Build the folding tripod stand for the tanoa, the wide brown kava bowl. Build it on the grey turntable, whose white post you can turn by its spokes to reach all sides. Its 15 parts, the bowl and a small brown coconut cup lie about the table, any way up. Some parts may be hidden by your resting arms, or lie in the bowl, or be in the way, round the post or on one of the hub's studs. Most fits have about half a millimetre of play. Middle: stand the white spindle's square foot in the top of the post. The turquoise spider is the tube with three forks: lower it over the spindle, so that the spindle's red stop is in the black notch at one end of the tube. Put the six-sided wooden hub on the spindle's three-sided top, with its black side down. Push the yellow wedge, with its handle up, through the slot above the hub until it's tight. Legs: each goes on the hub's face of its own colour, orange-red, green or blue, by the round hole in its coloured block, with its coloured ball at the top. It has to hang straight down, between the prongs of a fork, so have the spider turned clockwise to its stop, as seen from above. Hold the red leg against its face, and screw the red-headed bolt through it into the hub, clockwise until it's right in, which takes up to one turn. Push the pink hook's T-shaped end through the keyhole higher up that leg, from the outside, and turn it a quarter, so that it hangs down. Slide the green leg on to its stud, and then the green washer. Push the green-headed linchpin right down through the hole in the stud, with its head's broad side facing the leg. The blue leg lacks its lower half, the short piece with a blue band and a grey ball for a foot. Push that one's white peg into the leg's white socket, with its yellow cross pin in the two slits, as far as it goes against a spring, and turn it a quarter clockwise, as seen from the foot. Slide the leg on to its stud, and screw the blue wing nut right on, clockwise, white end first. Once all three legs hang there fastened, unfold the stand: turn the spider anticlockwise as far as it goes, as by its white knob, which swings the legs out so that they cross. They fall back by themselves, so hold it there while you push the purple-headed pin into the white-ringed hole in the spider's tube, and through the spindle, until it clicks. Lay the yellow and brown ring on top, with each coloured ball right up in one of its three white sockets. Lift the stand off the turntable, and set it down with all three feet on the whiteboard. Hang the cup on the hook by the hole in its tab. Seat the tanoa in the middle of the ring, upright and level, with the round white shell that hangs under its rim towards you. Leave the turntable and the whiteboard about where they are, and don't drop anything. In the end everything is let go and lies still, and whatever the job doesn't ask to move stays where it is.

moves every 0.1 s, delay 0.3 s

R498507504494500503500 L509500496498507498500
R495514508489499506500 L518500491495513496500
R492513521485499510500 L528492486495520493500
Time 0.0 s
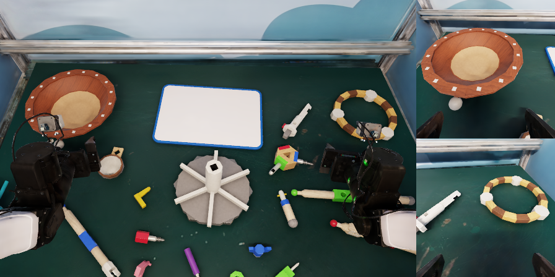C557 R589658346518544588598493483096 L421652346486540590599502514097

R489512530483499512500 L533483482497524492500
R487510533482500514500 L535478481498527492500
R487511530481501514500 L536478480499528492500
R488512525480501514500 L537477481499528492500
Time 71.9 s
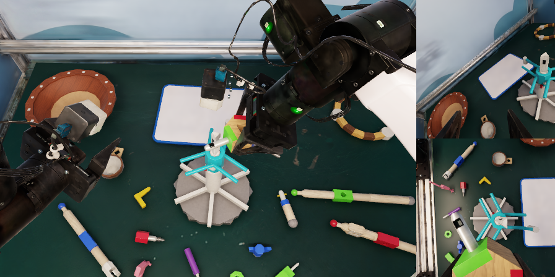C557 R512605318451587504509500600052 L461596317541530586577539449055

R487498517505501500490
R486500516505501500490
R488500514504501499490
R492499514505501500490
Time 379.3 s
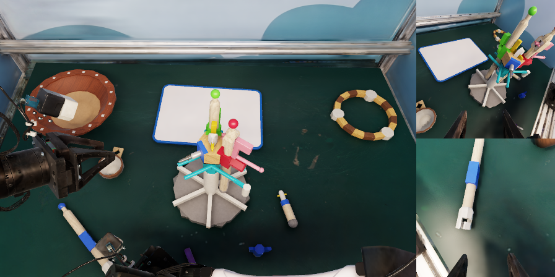C557 R466662278453579540561497579043 L458613317574543552567466434042

R465488528506511509500
R473487529506511509500
R477484529506511509500
R481483529506510508500
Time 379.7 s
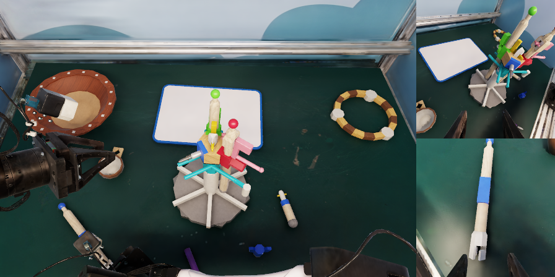C557 R455665279452578541564499577043 L458613317574543552567466434042

R485481529506510508500
R488481529506510507500
R491482529506510507500
R491484530506510506500
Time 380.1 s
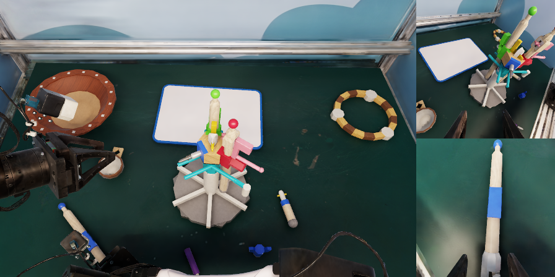C557 R448667280451577541565500576043 L458613317574543552567466434042

R491485531506510506500
R490484531507510506500
R492483531507510506500
R495481531507510506500
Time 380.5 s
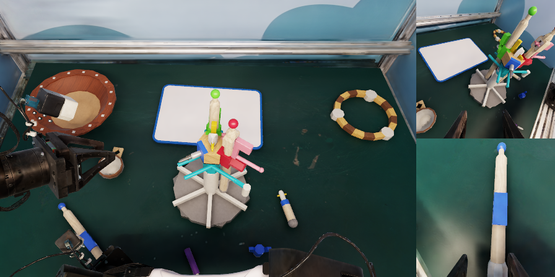C557 R445668280451577541565501576043 L458613317574543552567466434042

R498480530506510506500
R499480530506509506500
R499480529506509506500
R498480529506509506500
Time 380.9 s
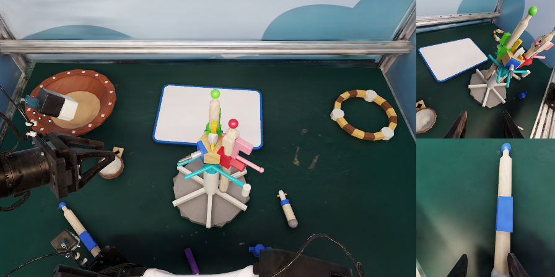C557 R443669281451576542565501576043 L458613317574543552567466434042

R498480526506508506500
R497482521505507506500
R497486512504504505500
R497489503502502504500
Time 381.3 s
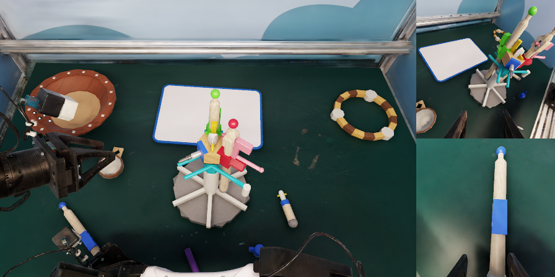C557 R443668283451575544567500574043 L458613317574543552567466434042

R497491500
R498493498
R499495498
R499495498
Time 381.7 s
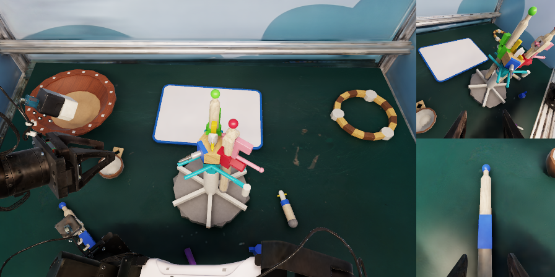C557 R443666288452572550571499570043 L458613317574543552567466434042

R500495499
R500496499
R500496499
R500498499
hold
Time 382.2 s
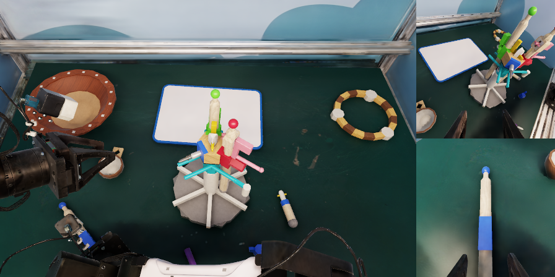C557 R443665288451571550571500570043 L458613317574543552567466434042

R501502499
R501502499
R501502499
R501502499
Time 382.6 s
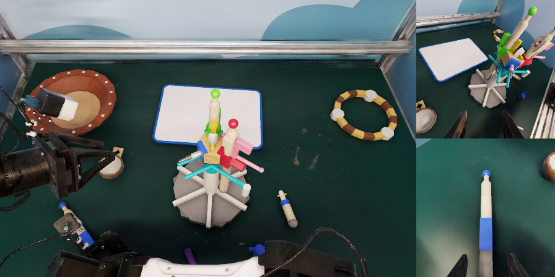C557 R443664288450571550571500570043 L458613317574543552567466434042

R501502499
R501502499
R501502499
R501502499
R495508503
R490513506
R490513506
R487519507
R490528508500500498500
R491531509500501497500
R493530509500500496500
R492525508501500497500
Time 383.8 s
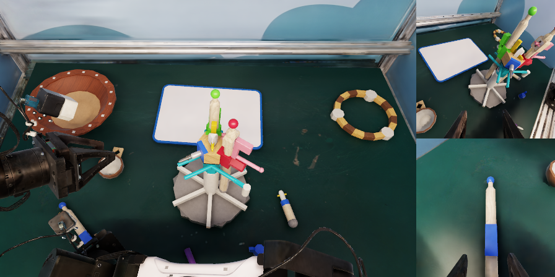C557 R440663289448569550571503570043 L458613317574543552567466434042

R493522508
R494522508
R494523508
R494524509
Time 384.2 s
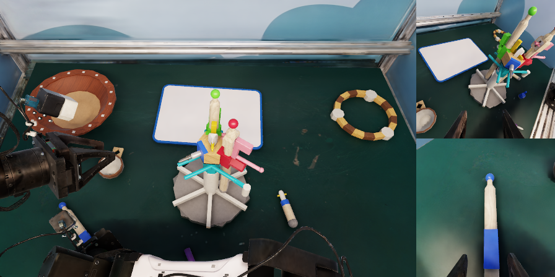C557 R438667290449570550572502570043 L458613317574543552567466434042

R494522508
R496521505
R497519503
R497518503
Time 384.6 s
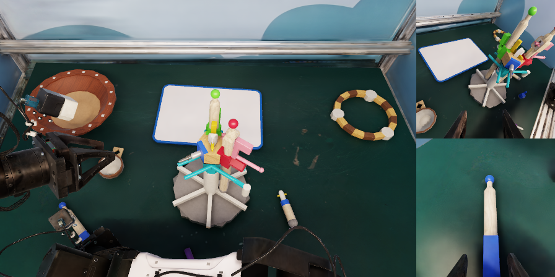C557 R437668292449570551572502569043 L458613317574543552567466434042

R497518503
R497518502
R499517502
R501512502
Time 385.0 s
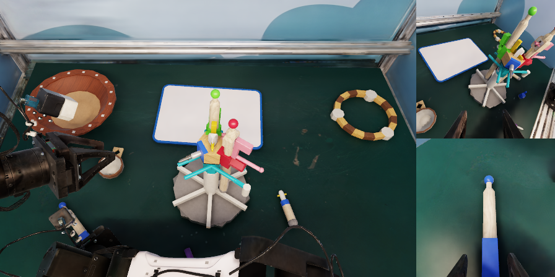C557 R436669292449569551572502569043 L458613317574543552567466434042

R500504501
R499498501
R499498500
hold
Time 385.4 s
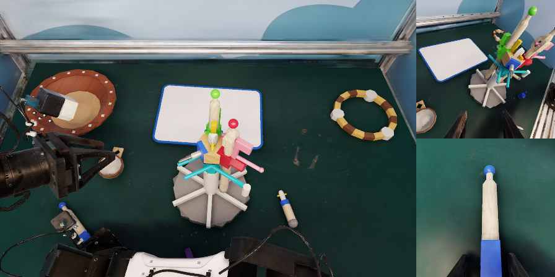C557 R436674293451571551571500570043 L458613317574543552567466434042

hold
hold
hold
R500500500499500500460
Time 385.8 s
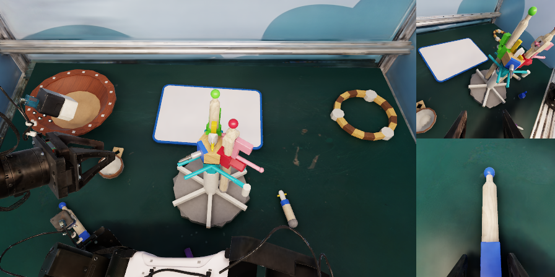C557 R436673293451571551571500570043 L458613317574543552567466434042

R500500500499500500460
R500500500500500500478
R501501500500501500482
R501500500500501500482
R501500500500501500482
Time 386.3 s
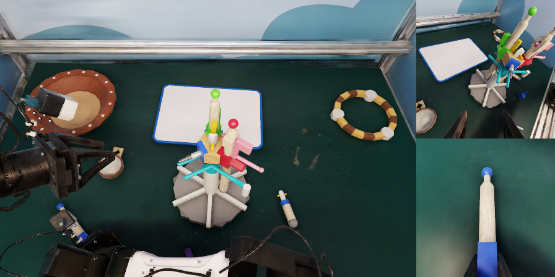C557 R436673293450571550571500570018 L458613317574543552567466434042

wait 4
R501488500
R502476500
R514469495501500501490
R525463491501500504490
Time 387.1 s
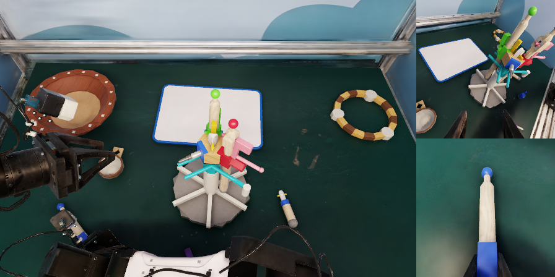C557 R436673293450571550571501570018 L458613317574543552567466434042

R537461489502501504490
R538459489502501506490
R534460489503501507490
R524469491502500507490
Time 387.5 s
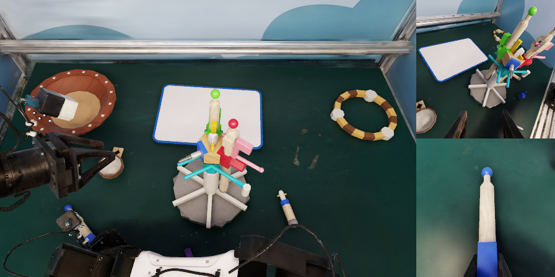C557 R442672292454573550572498570018 L458613317574543552567466434042

R524469492503500506490
R527467493503500506490
R535464493503500505490
R526465494503500506490
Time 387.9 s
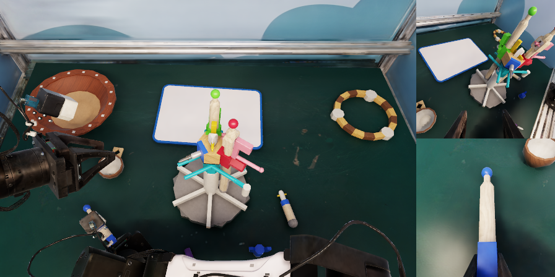C557 R454665289453573550572498569018 L458613317574543552567466434042

R524463497503500506490
R528465498503500504490
R536466499503500503490
R530471500503500502490
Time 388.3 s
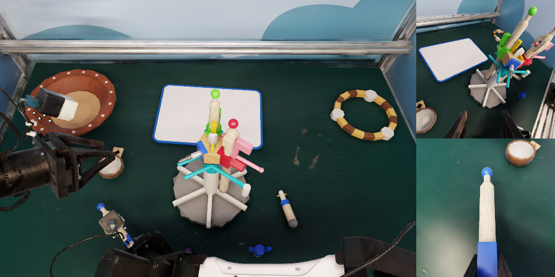C557 R464659288452571551572499569018 L458613317574543552567466434042

R529469502503500502490
R530469504504499501490
R538466505504499500490
R530472504504499500490
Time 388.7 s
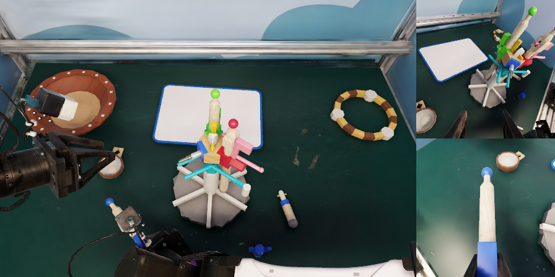C557 R471650287449569552572502569018 L458613317574543552567466434042

R527470505504498501490
R527472505504498500490
R532468507504497500490
R524474504503497500490
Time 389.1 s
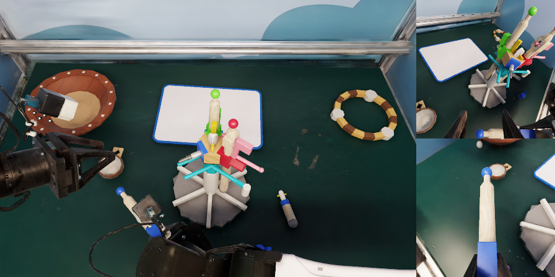C557 R479640288447566554572502569018 L458613317574543552567466434042

R521472504504496501490
R520472505504495500490
R523465508504495501490
R518467505504496503490
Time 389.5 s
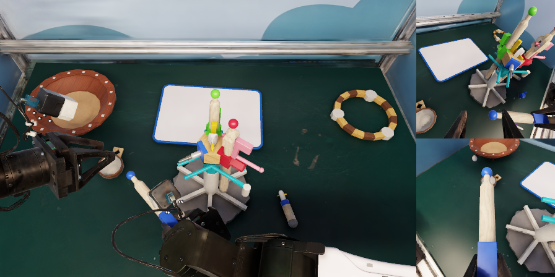C557 R486630291446562556573501569018 L458613317574543552567466434042

R514461506505495505490
R511459507506494505490
R513453511507494505490
R510458508506494505490
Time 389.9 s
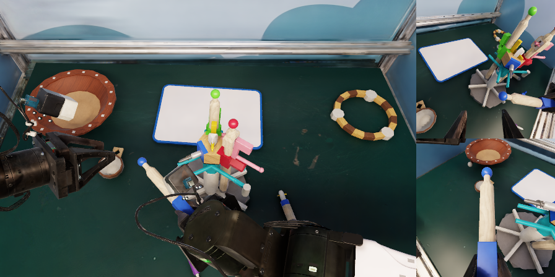C557 R492623295445560558572499569018 L458613317574543552567466434042

R509457507507493506490
R509458508508493505490
R511454513509493505490
R508457509508493506490
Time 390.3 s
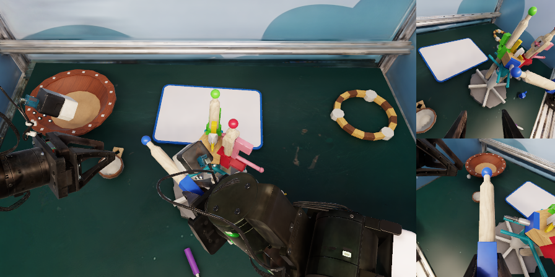C557 R495613299442555560571498570018 L458613317574543552567466434042

R507455509510493506490
R507455510511492506490
R507450514513492506490
R506454511512493506490
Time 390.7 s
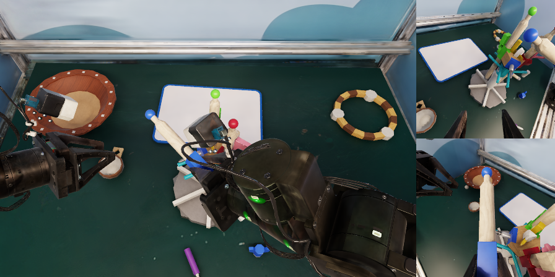C557 R498603305440550562570496571018 L458613317574543552567466434042

R504452511514492506490
R502451512515491506490
R503446518517492507490
R500451515516493507490
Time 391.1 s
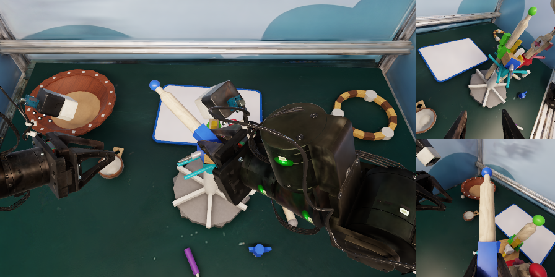C557 R501594311437544564568491573018 L458613317574543552567466434042

R498453516518492506490
R498455518519492505490
R500450523521493505490
R499453516519493505490
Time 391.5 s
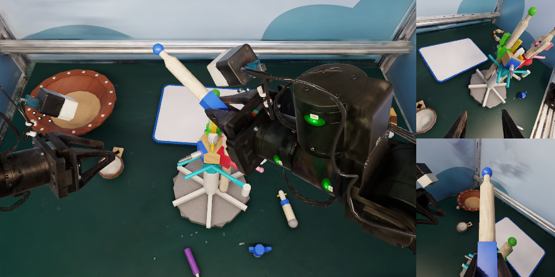C557 R503583318434535567567485573018 L458613317574543552567466434042

R498452516522493505490
R499452519524493504490
R500453521524494504490
R499454522526494503490
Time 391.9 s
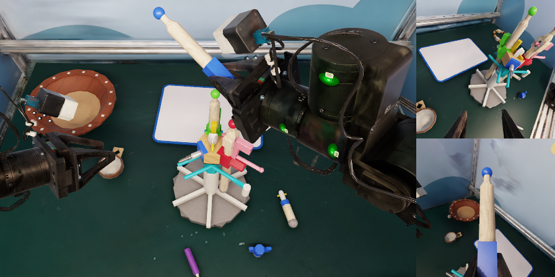C557 R505575327433525569565477572018 L458613317574543552567466434042

R498456517526494502490
R498458514525494502490
R498462508522495502490
R498464505520495502490
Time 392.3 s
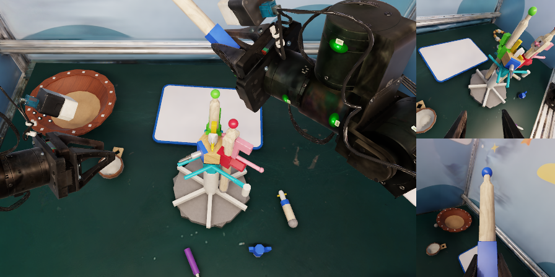C557 R505569336432514572564465568018 L458613317574543552567466434042

R498467503519495502490
R499469503518496502490
R500472503516497501490
R500473501515497501490
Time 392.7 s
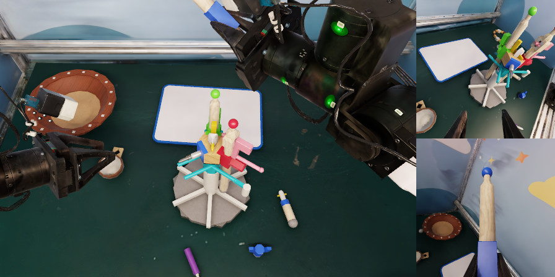C557 R505564342430505572562455564018 L458613317574543552567466434042

R500473501515497501490
R500474500515497502490
R500475499513497502490
R500478497511497502490
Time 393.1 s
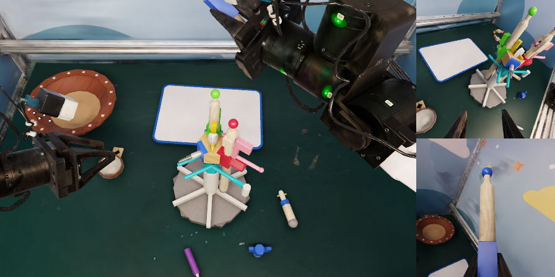C557 R505562346430500571561449560018 L458613317574543552567466434042

R500479495509497502490
R501479493508497502490
R501480493508497502490
R501481493507497502490
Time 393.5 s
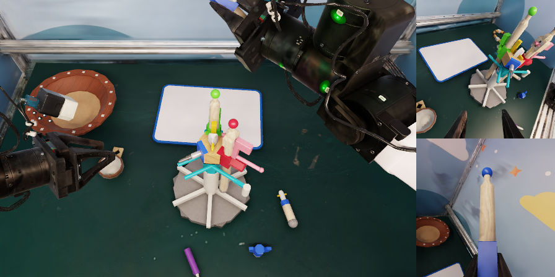C557 R505561348430496571561445558018 L458613317574543552567466434042

R501482493507498502490
R501484494506498502490
R501487495505499502490
R501491496503499501490
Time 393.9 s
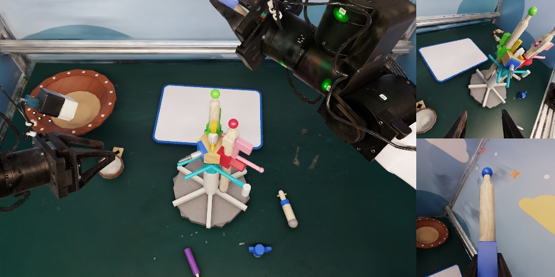C557 R505559347429495570560444557018 L458613317574543552567466434042

R502494497
R502497497
R502498498
R501499498
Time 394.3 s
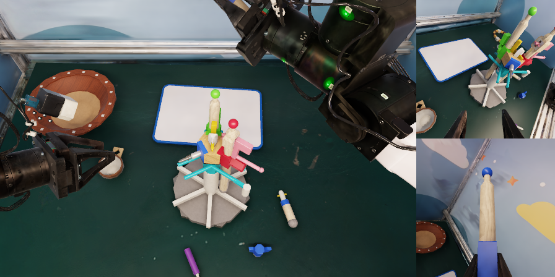C557 R504556347428491568560442555018 L458613317574543552567466434042

R501499498
R501499498
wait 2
R500502501
R499503501
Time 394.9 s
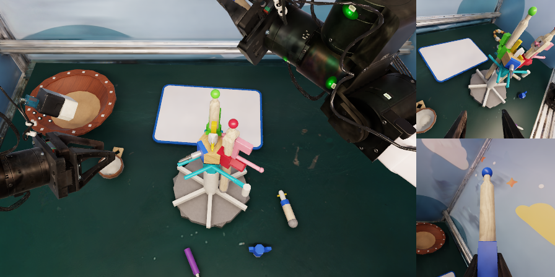C557 R505555346428490568560442555018 L458613317574543552567466434042

R499503501
R499503501
R499501512507501498490
R499498523515501496490
R498497533522502495490 L500499501
R495501539525503493490 L500499501499499499500
R493503536527502492490 L500498507495496496500
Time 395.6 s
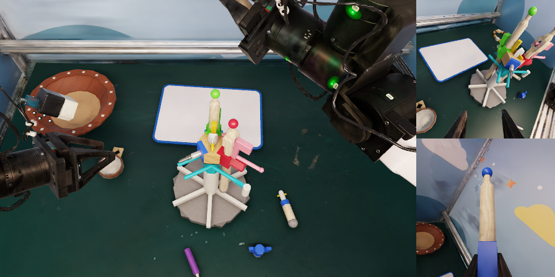C557 R505554346428488568560440553018 L458613317574543552567466434042

R492499531529502492490 L501496514491493494500
R493497527530502493490 L501494523486489490500
R494498526531503493490 L501492531483486488500
R493504525530503492490 L501491534482485487500
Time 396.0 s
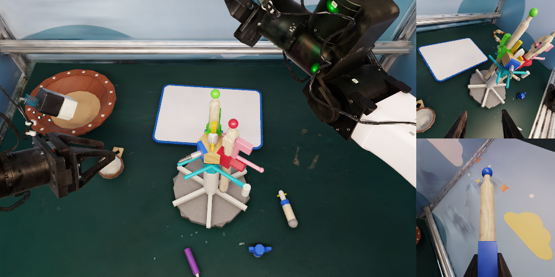C557 R504557358429480567557427538018 L458613317574543552567463436042

R493510526530504491490 L501492535481484487500
R492515526529505491490 L501492535482483487500
R492519526529505491490 L502492535482483486500
R491522525528505491490 L502492535482483486500
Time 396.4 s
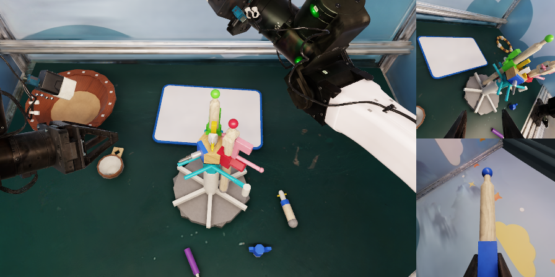C557 R502558367428468561551415515018 L458612325573544553568445452042

R491525524528506490490 L502492536482483486500
R490529523528506490490 L502492536482483486500
R489533523527506490490 L502493536482483485500
R489538523526506490490 L502493536482483485500
